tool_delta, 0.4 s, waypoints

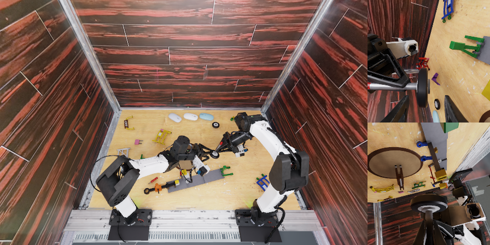R 180 708 384, -73 66 -19, 3 -25 -97, 10. L 129 735 372, 92 34 18, -29 93 -24, 44. Camera 911, 0 78 62, 100 0 0

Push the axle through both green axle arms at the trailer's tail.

R500500500500500500490 L497495504501500500501
